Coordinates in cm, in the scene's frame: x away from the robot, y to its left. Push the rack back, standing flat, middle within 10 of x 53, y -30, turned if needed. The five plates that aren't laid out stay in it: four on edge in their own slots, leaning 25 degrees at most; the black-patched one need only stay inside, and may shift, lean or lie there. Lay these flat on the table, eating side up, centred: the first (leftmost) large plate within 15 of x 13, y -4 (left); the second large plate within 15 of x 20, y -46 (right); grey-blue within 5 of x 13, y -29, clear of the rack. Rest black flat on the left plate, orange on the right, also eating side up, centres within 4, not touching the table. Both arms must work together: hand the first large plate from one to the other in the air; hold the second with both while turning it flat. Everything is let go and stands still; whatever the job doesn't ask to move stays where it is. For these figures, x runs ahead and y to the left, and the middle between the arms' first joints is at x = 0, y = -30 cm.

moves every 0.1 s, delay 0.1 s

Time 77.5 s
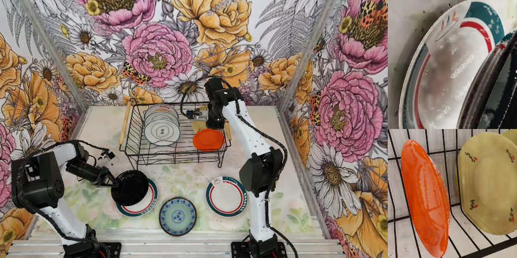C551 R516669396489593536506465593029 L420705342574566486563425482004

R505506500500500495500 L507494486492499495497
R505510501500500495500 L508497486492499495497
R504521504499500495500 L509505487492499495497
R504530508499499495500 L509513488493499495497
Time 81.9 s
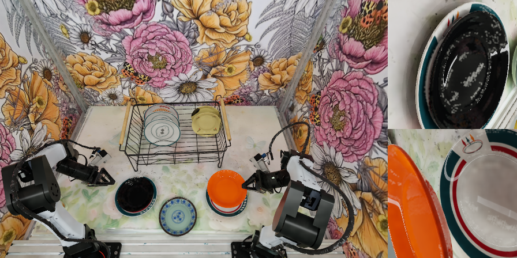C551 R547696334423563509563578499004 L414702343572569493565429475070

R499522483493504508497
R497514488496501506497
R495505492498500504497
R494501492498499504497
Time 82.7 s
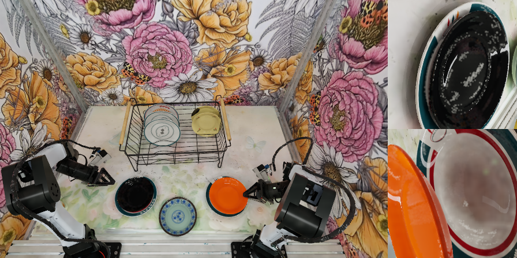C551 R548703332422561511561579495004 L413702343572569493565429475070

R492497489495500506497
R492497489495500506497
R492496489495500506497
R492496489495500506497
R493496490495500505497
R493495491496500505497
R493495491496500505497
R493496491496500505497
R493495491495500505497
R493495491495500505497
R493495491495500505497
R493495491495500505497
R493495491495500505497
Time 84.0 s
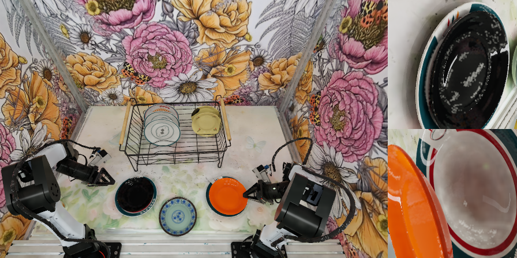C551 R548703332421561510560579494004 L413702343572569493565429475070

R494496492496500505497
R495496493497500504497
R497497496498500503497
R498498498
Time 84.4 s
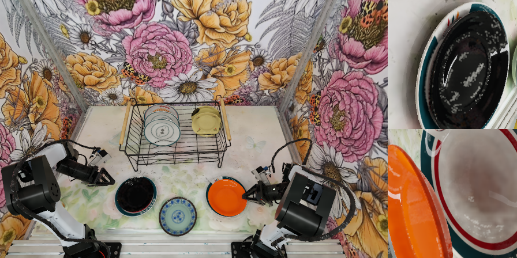C551 R547702330419558508558581492004 L413702343572569493565429475070

R499498499
R499498499
R499498499
hold
R500501502
R502503504
R506510511
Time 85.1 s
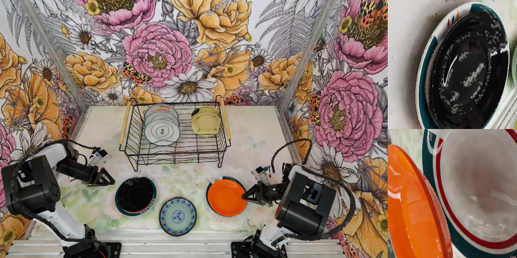C551 R547703330418557507557582491004 L413702343572569493565429475070

R510515518
R513522524503501498497
R514527526505501497497
R511529521506500497497
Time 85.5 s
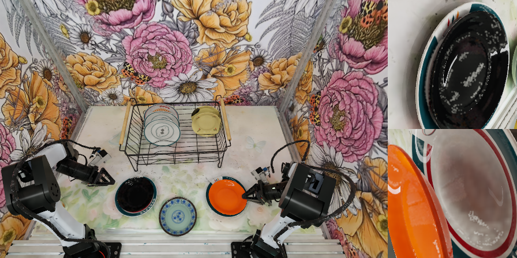C551 R548708333417555505555583488004 L413702343572569493565429475070

R509530517505500497497
R507526513505500496497
R505522511505500496497
R504516508505501497497
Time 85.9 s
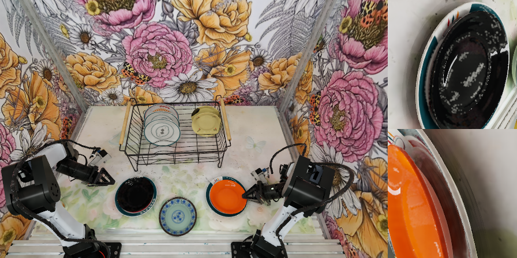C551 R550716336417556507555583489004 L413702343572569493565429475070

R503512505503501498497
R503510504502500497519
R502508504502499496519
R501506503502499495515
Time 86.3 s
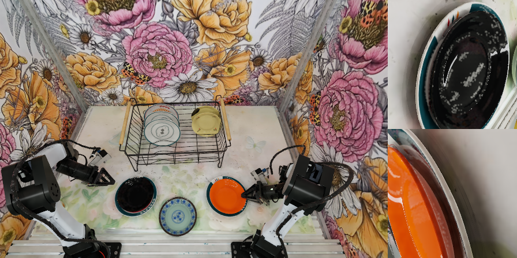C551 R549716337416553510552585489020 L413702343572569493565429475070

R503507502502498494500
R506506502502498493500
R509505501502497492500
R516502500502497492500
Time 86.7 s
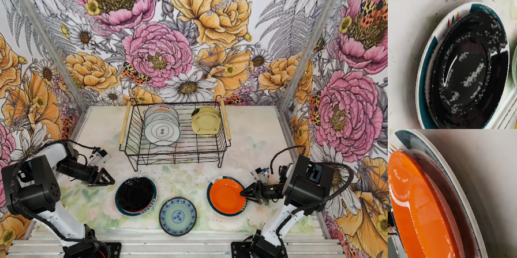C551 R549715337415551511550586489021 L413702343572569493565429475070

R523497499502497492500
R530492499502496491500
R534490498502495491500
R529487496503494490500
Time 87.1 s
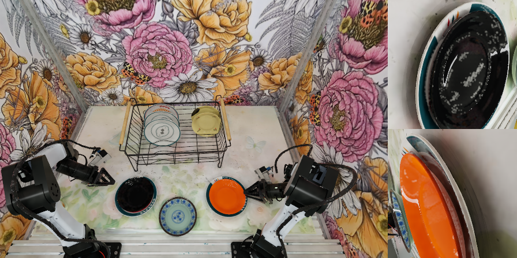C551 R555711339416553514552585490021 L413702343572569493565429475070

R523485493504494490500
R515483493506494488540
R512481496509495486540
R510483498509495486530
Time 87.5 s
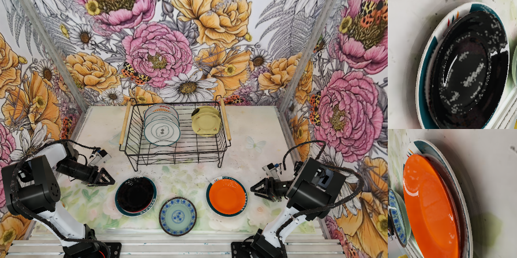C551 R560706338420557516558582496060 L413702343572569493565429475070

R509487499507496488509
R508494499504496490505
R508499499502497492500
R508501499501497492500
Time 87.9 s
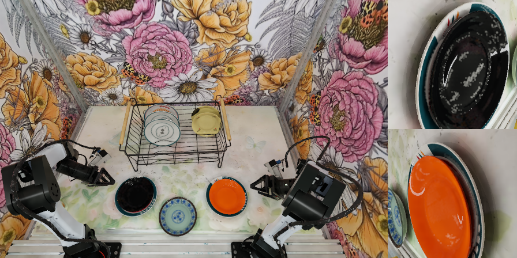C551 R560702339422560519561579501069 L413702343572569493565429475070

R508501499501497493500
R508501499501497493500
R508501499501497493500
R508501499501497493500
R508501499501497493500
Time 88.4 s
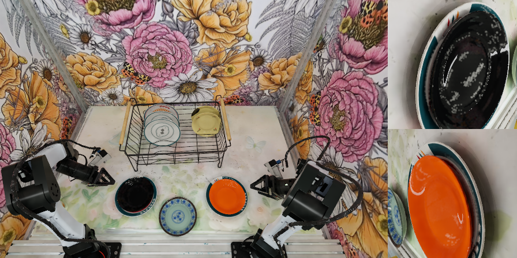C551 R561702338423561518562578502069 L413702343572569493565429475070

R506501499501498494500
R505501499500498494500
R505501499500498495500
R505501499500499495500
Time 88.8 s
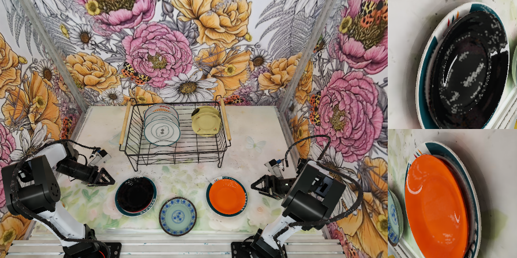C551 R561702338423562518563578502069 L413702343572569493565429475070

R505501499500499495500
R505501499500499495500
R505501499500499495500
R505501499500499496500
R505501499500499496500
R504501500500499496500
R503501500500499496500
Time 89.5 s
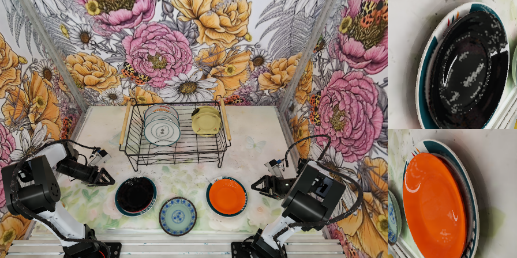C551 R561702338424563518564577502069 L413702343572569493565429475070

R503501501501499497500
R503501501501499497500
R503501501500499497500
R503501501500499497500
R503501501500499497500
R503501501500499497500
R503501501
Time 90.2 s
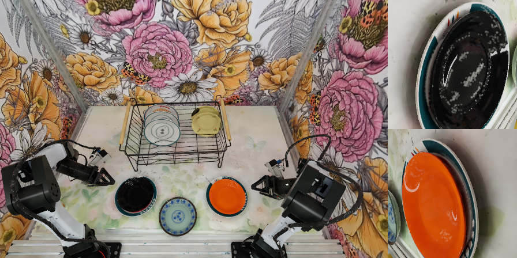C551 R562702338425563517565576503069 L413702343572569493565429475070

R503501501
R502501501
hold
hold
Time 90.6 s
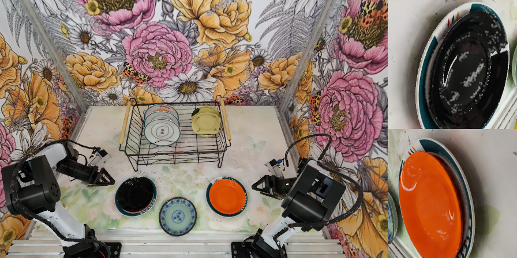C551 R562703338425564517566575503069 L413702343572569493565429475070

hold
hold
hold
hold
hold
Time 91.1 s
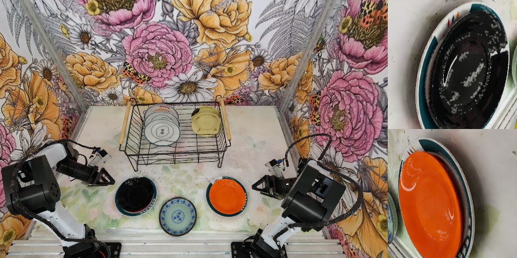C551 R562703338426565517566575502069 L413702343572569493565429475070

hold
hold
hold
hold
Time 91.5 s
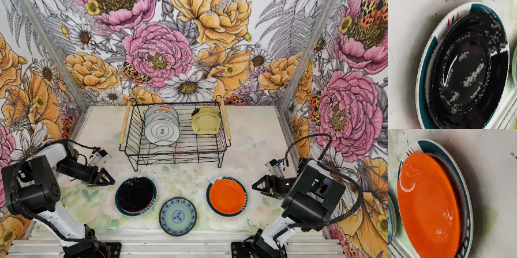C551 R563703338426565517566575503069 L413702343572569493565429475070

hold
hold
hold
hold
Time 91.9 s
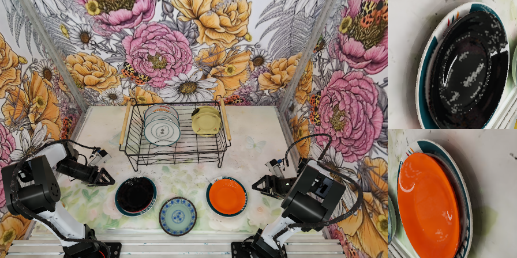C551 R563703338426565517566575503069 L413702343572569493565429475070

done
